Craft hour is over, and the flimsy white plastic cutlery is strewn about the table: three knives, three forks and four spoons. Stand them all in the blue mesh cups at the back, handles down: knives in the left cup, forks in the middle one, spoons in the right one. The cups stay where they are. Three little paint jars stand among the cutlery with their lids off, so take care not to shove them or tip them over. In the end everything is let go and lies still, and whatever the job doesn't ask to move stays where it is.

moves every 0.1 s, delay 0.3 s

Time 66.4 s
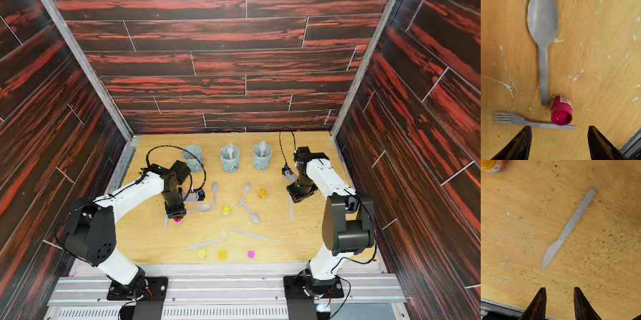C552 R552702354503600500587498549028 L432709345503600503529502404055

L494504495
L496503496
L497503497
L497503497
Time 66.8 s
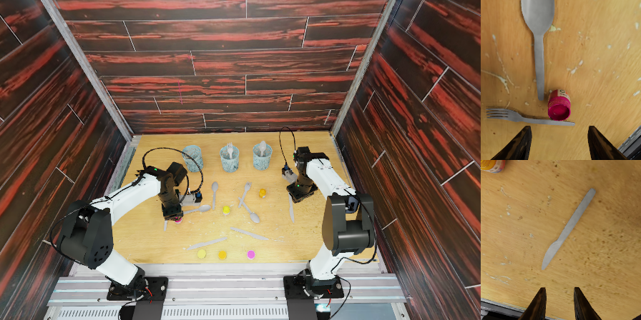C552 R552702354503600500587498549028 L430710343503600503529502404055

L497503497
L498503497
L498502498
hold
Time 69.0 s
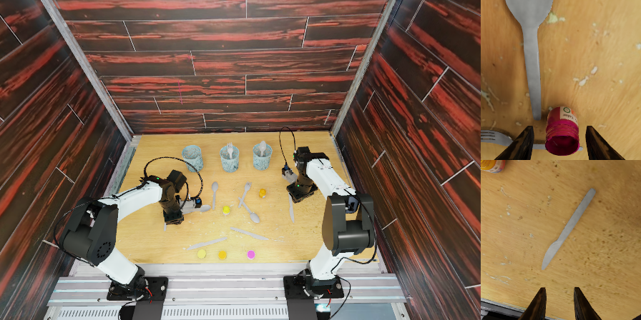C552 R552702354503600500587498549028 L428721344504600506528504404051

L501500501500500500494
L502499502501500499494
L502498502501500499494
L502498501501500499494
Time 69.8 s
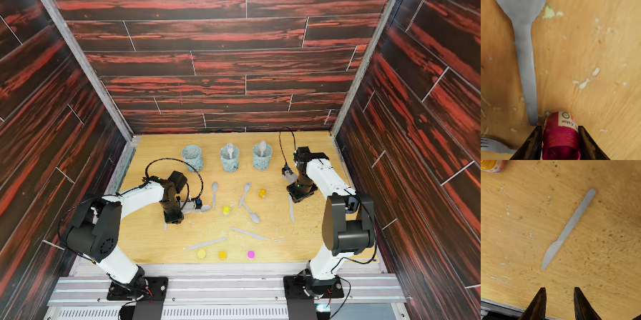C552 R552702354503600500587498549028 L428723343504600503529502404033

L501499501500500500495
L500493500500500500507
L500487500
L500478500
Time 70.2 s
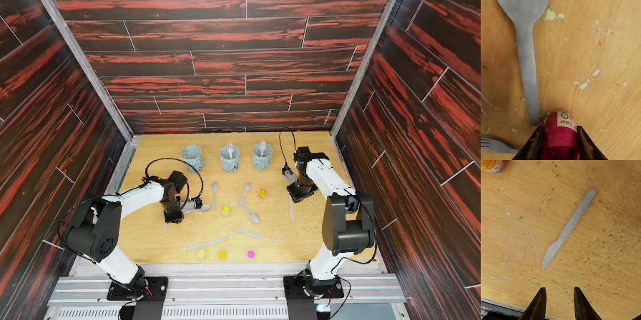C552 R552702354503600500587498549028 L428723344504600504529502404032

L500471498
L499476497
L499484496
L498494494
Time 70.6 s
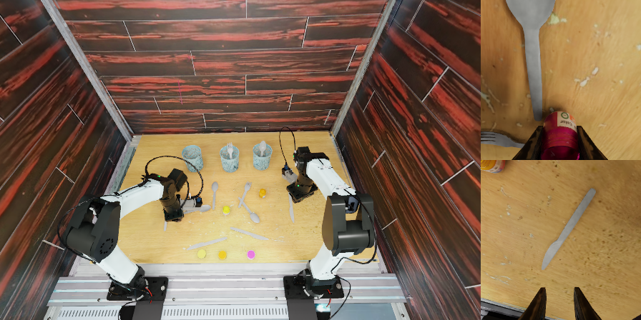C552 R552702354503600500587498549028 L428719344504600503529502404032

L498497495
L499497497
L499497498
L500497499
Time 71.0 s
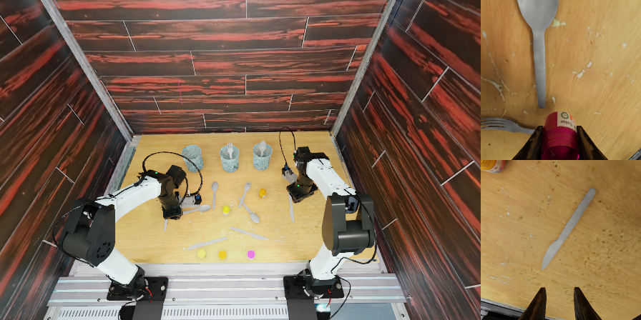C552 R552702354503600500587498549028 L428715344504600503529502404032

L500498499
hold
hold
hold
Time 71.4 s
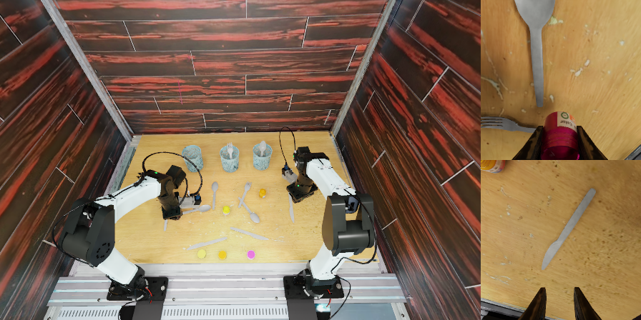C552 R552702354503600500587498549028 L428715344504600503529502404032

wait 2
L502498508
L505495517
L510493531
L513495540
L508501528
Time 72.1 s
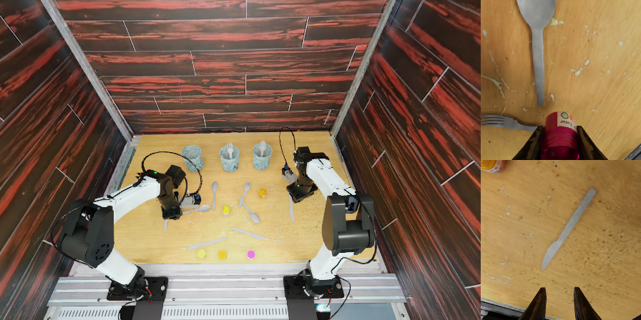C552 R552702354503600500587498549028 L429714344504600504529503404032

L507506526497500501500
L507508527496500501500
L506508525497500501500
L506513525
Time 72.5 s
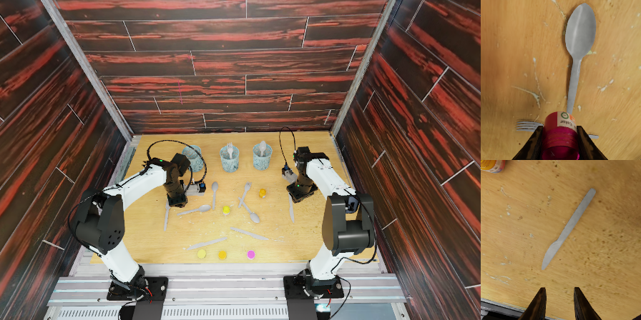C552 R552702354503600500587498549028 L433711356505600507529505404032

L504516519
L504516519
L503519515
L502519512
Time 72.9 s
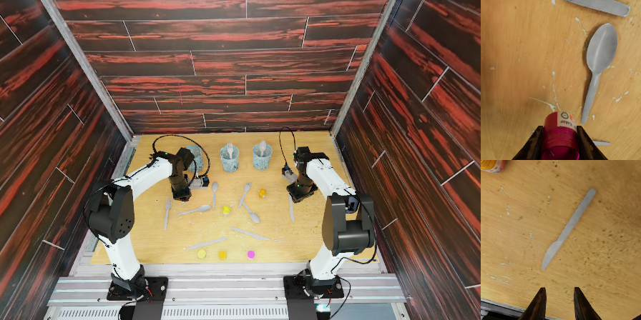C552 R552702354503600500587498549028 L436712364505600506529504404032

L501519512
L501516511
L501515509
L500515508
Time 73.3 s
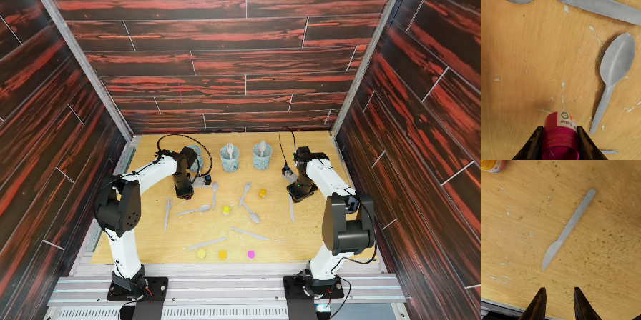C552 R552702354503600500587498549028 L437715367504600503529502404032

L500517506
L500519505
L499521503
L498519501
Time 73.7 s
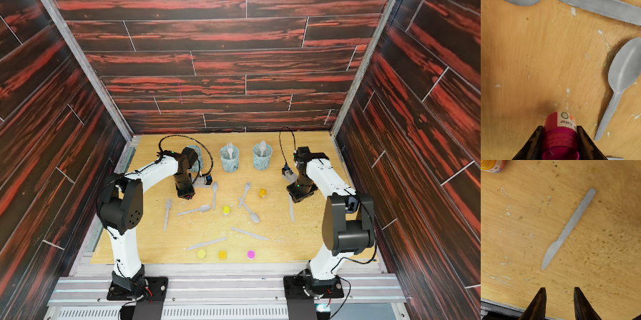C552 R552702354503600500587498549028 L437717368504600504529503404032

L497517499497500501500
L497515498497500501523
L497515498497500501523
L497515498497500501513
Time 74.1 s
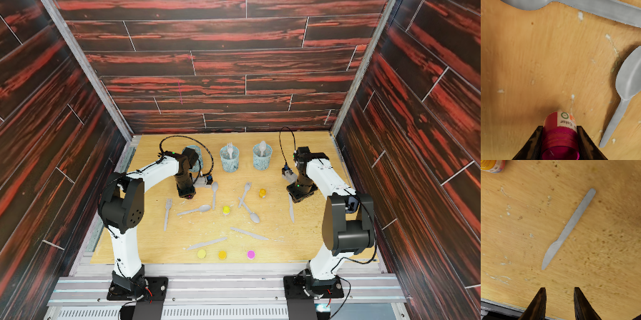C552 R552702354503600500587498549028 L438719370505600506529504404032

L497515498497500501500
L497513498497500501500
L498508498
L500502500
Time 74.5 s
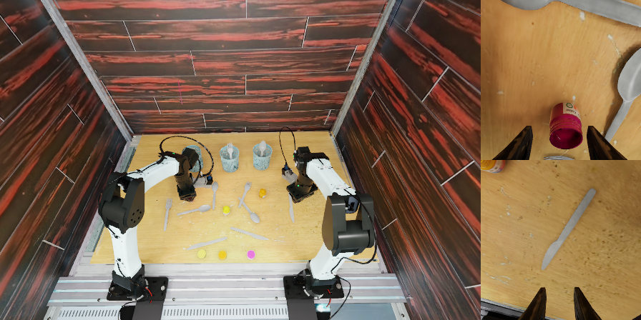C552 R552702354503600500587498549028 L437720370505600505529504404054

hold
hold
hold
hold
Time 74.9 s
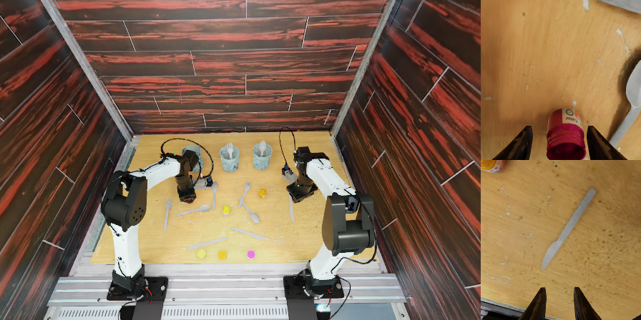C552 R552702354503600500587498549028 L437723369504600503529502404054

L503491499500500500518
L505483497500500500518
L516467498500501500510
L526453500
L537455494502502500495
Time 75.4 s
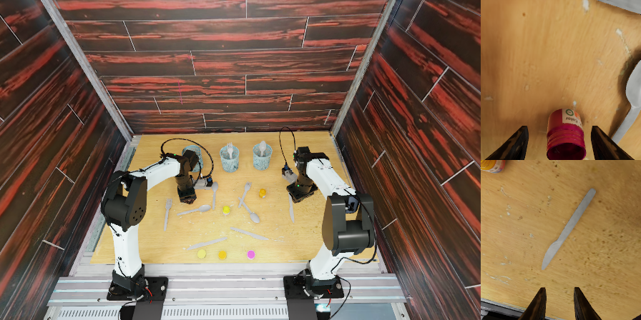C552 R552702354503600500587498549028 L437723369504600503529502404066

L538467483500503500495
L524483478498501501492
L514490478498500501492
L510493482501499500492
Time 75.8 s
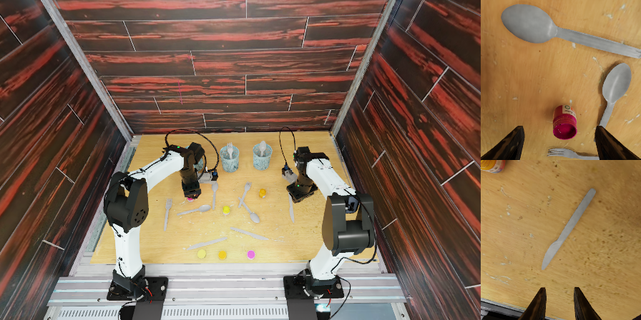C552 R552702354503600500587498549028 L445713370505600505525504403068

L508495482502499500492
L509494483502499499493
L510490490504500499500
L508490494505499498500
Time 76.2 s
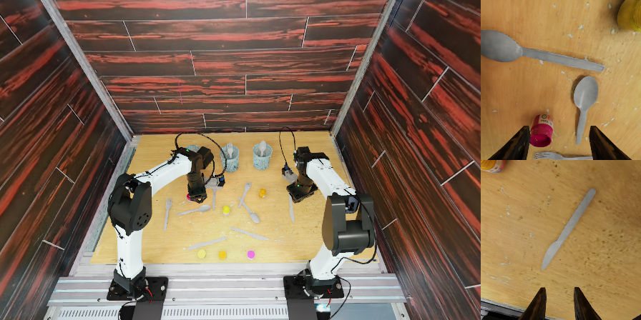C552 R552702354503600500587498549028 L450713363503600500522500403057

L505491494505498498500
L504493493504498498500
L505493494504498498500
L505493494504499498500
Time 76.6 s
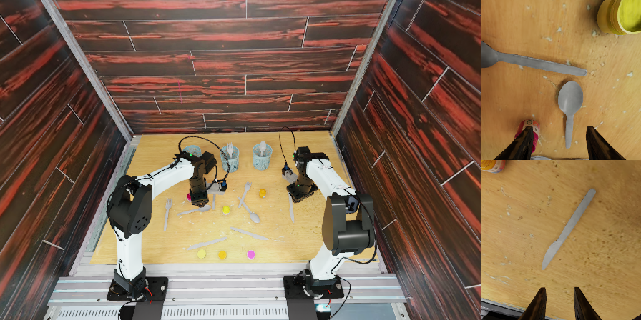C552 R552702354503600500587498549028 L452714359502600500521499402052

L505492494504499498500
L505490497504499498500
L505488499504499498500
L504488501504499498500
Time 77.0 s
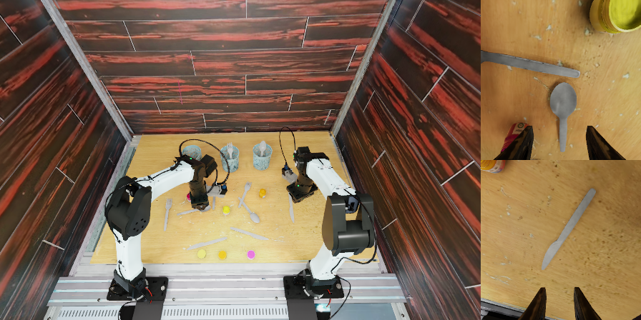C552 R552702354503600500587498549028 L452716357502600499522499402052

L504488500504499498500
L503488500504499498500
L503488500504499498500
L503490500503499499500
L502494500
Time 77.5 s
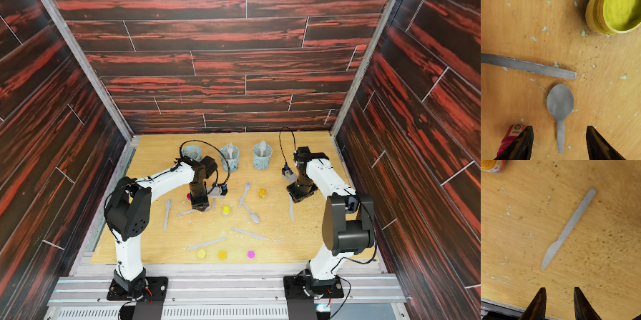C552 R552702354503600500587498549028 L453716356503600500522500402052

hold
hold
hold
hold
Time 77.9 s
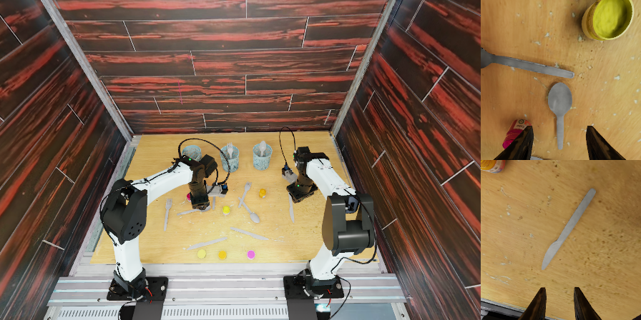C552 R552702354503600500587498549028 L454713356505600503522502403052

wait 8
L500511500
L500522499
L499531499
L499537498
L500532500
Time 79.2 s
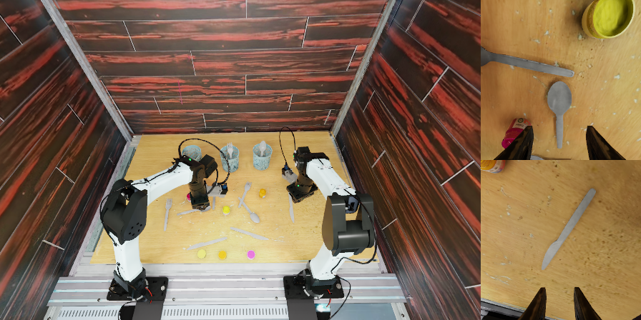C552 R552702354503600500587498549028 L454714356504600503523502403052

L501527501
L501521501
L500518499
L499517498
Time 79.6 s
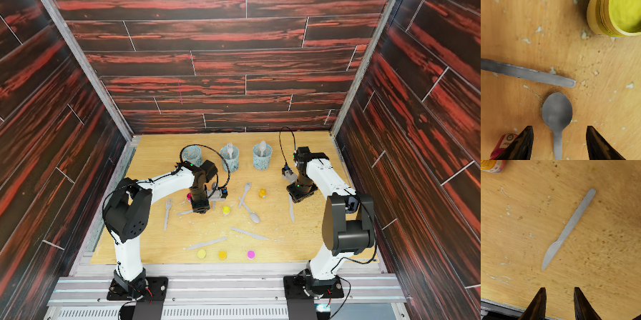C552 R552702354503600500587498549028 L453721355504600503523502403052

L498515496
L498513496498500501495
L497512496498500501495
L497512495498500501492
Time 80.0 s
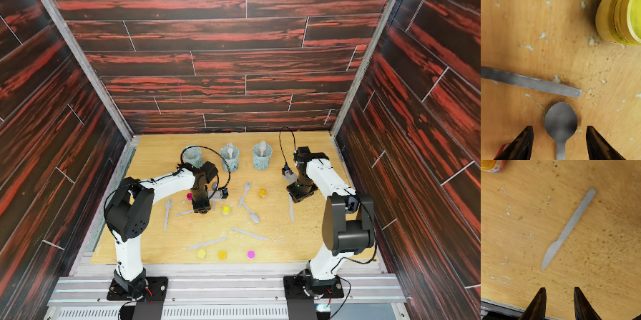C552 R552702354503600500587498549028 L454723356505600505523503403052

L497512495498500501492
L498510496498500501492
L499506498499500501492
L500503499499500500492
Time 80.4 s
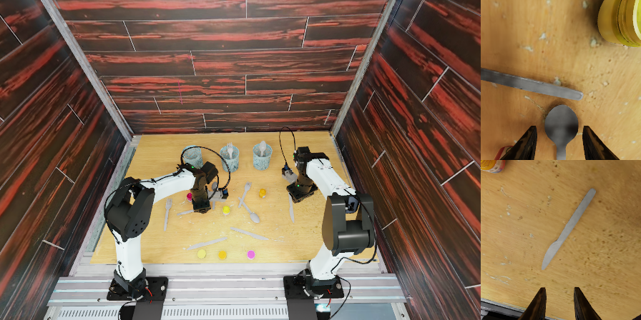C552 R552702354503600500587498549028 L454724356505600504523503403043

L500503498499500500492
L500503498499500500492
L500503498499500500492
L500503498499500500495
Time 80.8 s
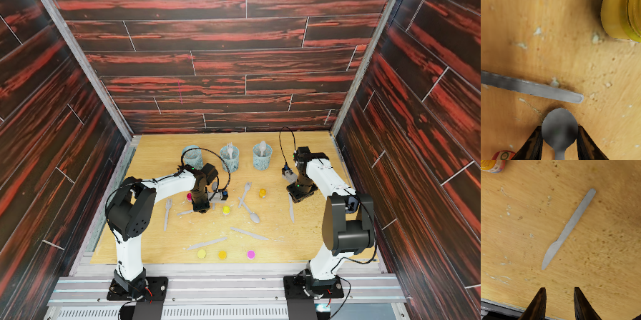C552 R552702354503600500587498549028 L453725356504600504523503403032

L500503498499500500495
L500492499499500500506
L501482500
L501463500
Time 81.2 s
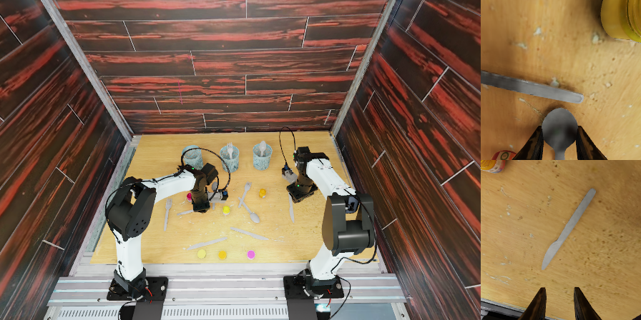C552 R552702354503600500587498549028 L453725356504600504523503403031

L502445502
L503451502
L501462499
L498475496
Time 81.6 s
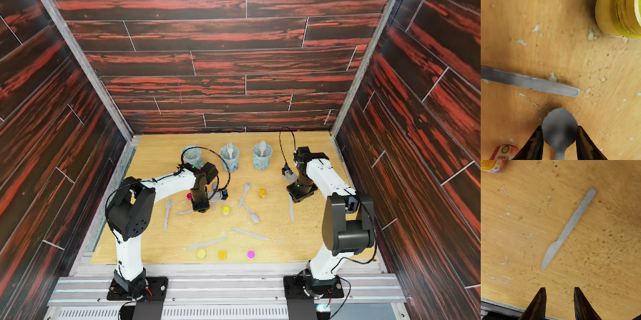C552 R552702354503600500587498549028 L453722356503600503523502403031

L499479497
L502479501502500498500
L502479502503500497500
L503481503503500497500
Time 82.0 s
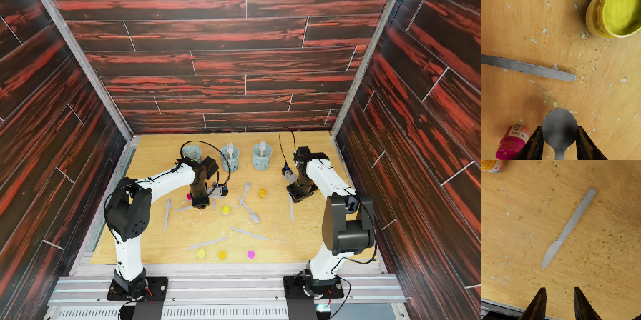C552 R552702354503600500587498549028 L453717356502600501523501403031

L503486503503500497500
L502493502
hold
L500502500
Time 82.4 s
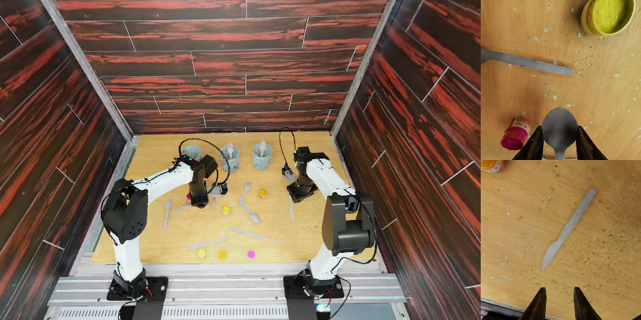C552 R552702354503600500587498549028 L453712356503600503523502403031

L500502500
L500502500
L500502500
L500502500
L500502500
L500502500
L500502500
L500502500
L500502500
L499502500
L499502500
L499502500
L499502499
L499502499
L503493504
L508484508
L518468519503497494500
L526458525506494488500
L529454525507491483500
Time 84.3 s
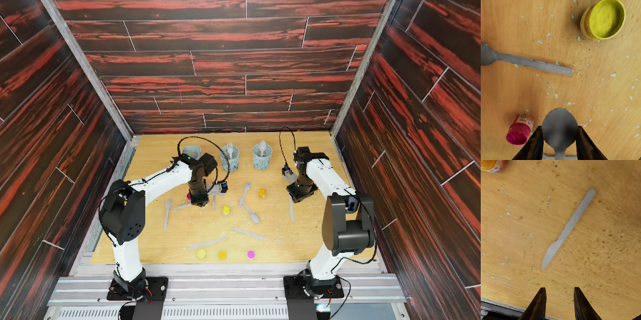C552 R552702354503600500587498549028 L454710357505600504523503403032

L531454527507490480500
L530460524507489479500
L527464524507489478500
L525468524508488477500
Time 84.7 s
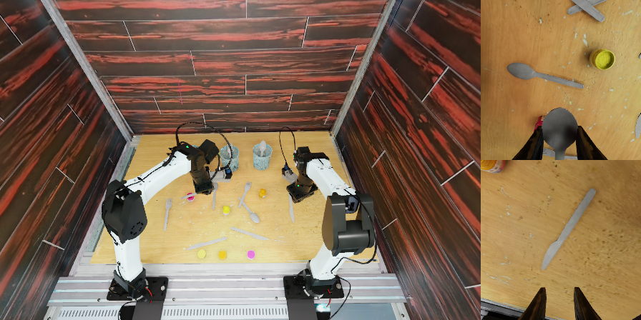C552 R552702354503600500587498549028 L463697365517598512527508404032

L526463527511488475500
L529456530514488474500
L529452530515488473500
L529452531515488473500
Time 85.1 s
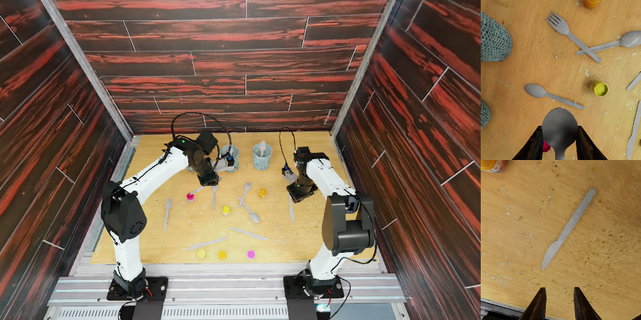C552 R552702354503600500587498549028 L471690371532593519538506408032

L529454531515488473500
L529454532516488472500
L530452533516488472500
L533448535517489472500
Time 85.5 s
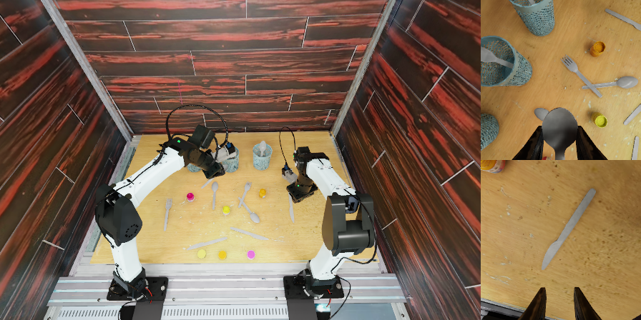C552 R552702354503600500587498549028 L479680379549581533550505413032

L535444538518489471500
L538444539518489471500
L541447539518489471500
L542452540517489472500
